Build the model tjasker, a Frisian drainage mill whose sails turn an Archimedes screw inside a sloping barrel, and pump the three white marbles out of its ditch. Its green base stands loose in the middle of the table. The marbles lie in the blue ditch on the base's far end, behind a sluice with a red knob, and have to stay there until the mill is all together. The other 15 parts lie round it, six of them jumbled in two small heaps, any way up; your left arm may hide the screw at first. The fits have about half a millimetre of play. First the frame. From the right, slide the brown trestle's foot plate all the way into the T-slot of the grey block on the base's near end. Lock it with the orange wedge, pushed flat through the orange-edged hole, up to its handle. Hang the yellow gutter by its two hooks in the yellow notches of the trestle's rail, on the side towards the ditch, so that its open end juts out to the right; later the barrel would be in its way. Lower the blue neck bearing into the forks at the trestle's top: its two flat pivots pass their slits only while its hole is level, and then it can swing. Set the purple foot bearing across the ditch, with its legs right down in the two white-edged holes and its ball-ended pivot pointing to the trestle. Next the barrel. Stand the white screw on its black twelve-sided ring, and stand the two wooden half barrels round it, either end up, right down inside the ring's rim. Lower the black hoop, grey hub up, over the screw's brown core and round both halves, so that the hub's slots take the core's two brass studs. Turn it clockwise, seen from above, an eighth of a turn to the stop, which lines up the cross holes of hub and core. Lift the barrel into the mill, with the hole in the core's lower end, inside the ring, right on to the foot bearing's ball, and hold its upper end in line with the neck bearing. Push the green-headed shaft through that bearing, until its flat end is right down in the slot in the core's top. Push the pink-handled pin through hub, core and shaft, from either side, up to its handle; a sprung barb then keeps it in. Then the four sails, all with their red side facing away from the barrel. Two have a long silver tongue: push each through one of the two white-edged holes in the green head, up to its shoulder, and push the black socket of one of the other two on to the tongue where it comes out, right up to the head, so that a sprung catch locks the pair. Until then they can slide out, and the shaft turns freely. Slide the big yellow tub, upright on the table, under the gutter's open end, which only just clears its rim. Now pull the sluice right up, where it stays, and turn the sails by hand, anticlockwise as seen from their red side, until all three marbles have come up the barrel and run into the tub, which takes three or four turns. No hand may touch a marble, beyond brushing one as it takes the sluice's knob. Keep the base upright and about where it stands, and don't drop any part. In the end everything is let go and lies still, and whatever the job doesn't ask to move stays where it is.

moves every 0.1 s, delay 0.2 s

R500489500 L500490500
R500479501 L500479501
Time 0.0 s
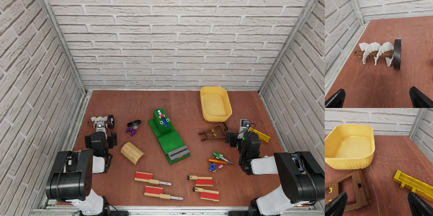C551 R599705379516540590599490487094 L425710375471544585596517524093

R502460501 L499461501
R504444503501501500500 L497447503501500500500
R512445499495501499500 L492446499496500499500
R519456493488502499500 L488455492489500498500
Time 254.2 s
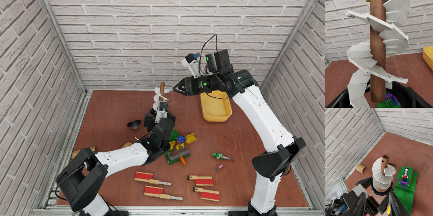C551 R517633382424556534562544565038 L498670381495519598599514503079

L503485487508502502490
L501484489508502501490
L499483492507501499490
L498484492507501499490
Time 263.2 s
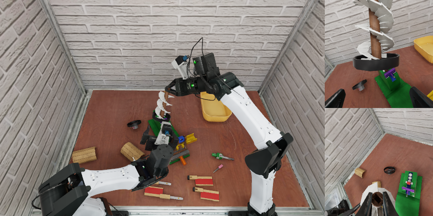C551 R508637386425555536563545563018 L498673358501516599596526495093

L464536484485496503500
L472527488488497502500
L473527487488496502500
R500498499 L471528486486495502500
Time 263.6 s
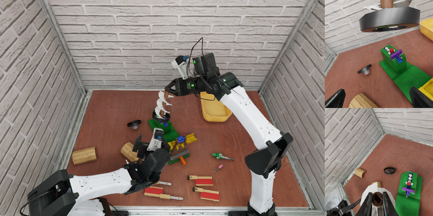C551 R508638386425555536563545563018 L490683353497529596595529494093

R500498499 L466532484485494502500
L465533488481492501500
L468533492478491499500
L475529499476489497500
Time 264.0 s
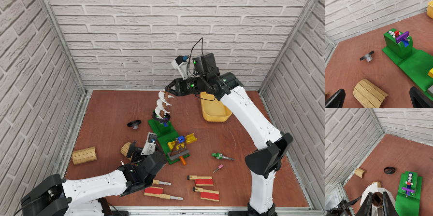C551 R508638386425555536563545563018 L482691350494541591595530493093

L484522505476488494500
L490517509477488491500
L491515508477488490500
L490515505478487489500
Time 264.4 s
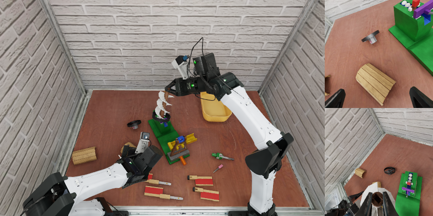C551 R508637386425555536563545563018 L475700351485561578596527497093

L491514504478487489500
L490514502478486489500
L489512501479485489500
L489511499479484489500
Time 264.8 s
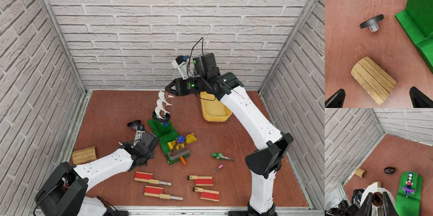C551 R508637386425555536563545563018 L473704354483577561598518506093

L489509498480484489500
L489508497480483488500
L489507496480483488500
L489506495481482488500
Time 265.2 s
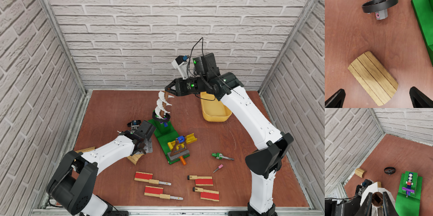C551 R508637386425555536563545563018 L470708357484589542598509518093

L490505494481482488500
L490503493481482488500
L490502493481481488500
L490500493481481488500
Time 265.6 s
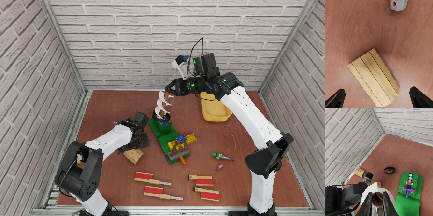C551 R508637386425555536563545563018 L467711358490596524594501534093

L491499493481481488500
L491498492481481488500
L491497491482480488500
L491496491482481489500
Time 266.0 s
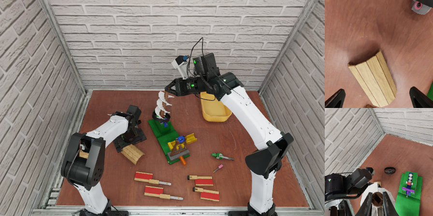C551 R508637386425555536563545563018 L465712361499600509586496551093

L492495491483481489500
L495495491485485491500
L495494490486486492500
L495493490486486492500
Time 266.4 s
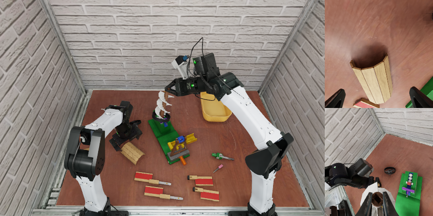C551 R508637386425555536563545563018 L462712362510599497575494566093

L495492491488488493500
L496493491489490494500
L498493490491493497500
L499493490492495498500
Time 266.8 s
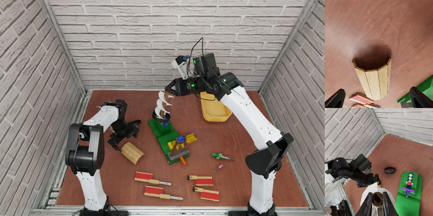C551 R508637386425555536563545563018 L461712363518598491566494575093

L498494490494496499500
L498494491494497500500
L497494491494497500500
L497495493495498500500
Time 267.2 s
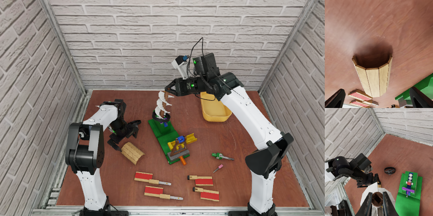C551 R508637386425555536563545563018 L461712363521597489564495577093

L497497493496499500500
L498499495
L500500497
hold
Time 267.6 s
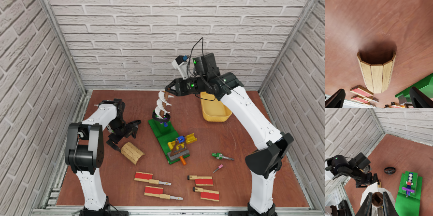C551 R508637386425555536563545563018 L460710361521597486563497578093

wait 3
L504510499
L508520496
L507520496
L508523494
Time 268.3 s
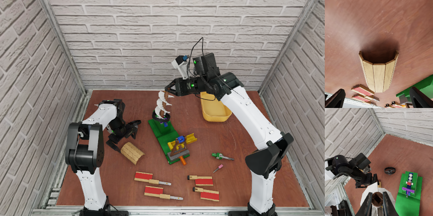C551 R508637386425555536563545563018 L460711361521597485562498578093

L508521497
L508522497
L506518497
L505516499
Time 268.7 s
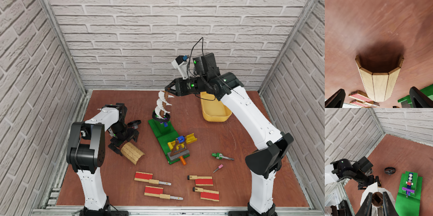C551 R508637386425555536563545563018 L462716359521596484562499578093

L503514499
L503514498
L503514497
L503514497
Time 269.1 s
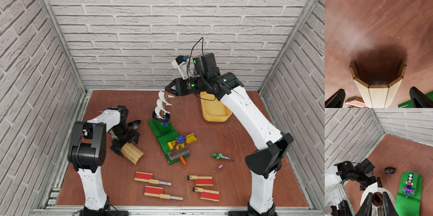C551 R508637386425555536563545563018 L463720359521597485562498578093

L503513497
L503512496
L503511496
L502509496
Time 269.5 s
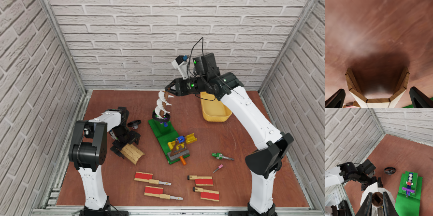C551 R508637386425555536563545563018 L463723359521597486562498578093

L502507496
L502506496
L502506495
L502506495
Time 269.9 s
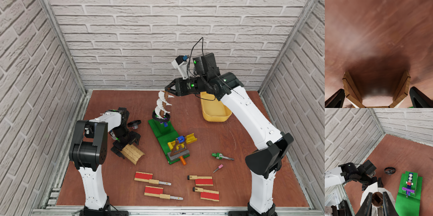C551 R508637386425555536563545563018 L463724359522597486562498578093

L502504496
L501502498
hold
hold
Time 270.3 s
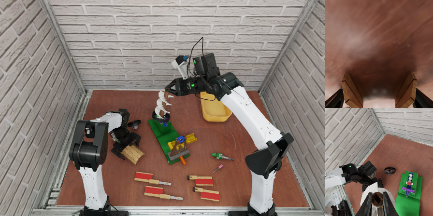C551 R508637386425555536563545563018 L463725358521597485562498578093

hold
L500500500501500500460
L500500500501500500460
L500500501501500500460
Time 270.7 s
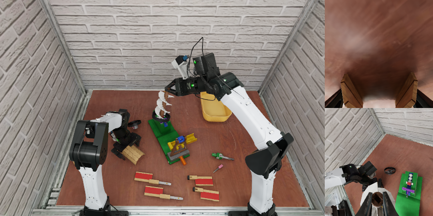C551 R508637386425555536563545563018 L463725358521597485562498578083

L500500501501500501460
L499500501501500501460
L500499501501500501460
hold
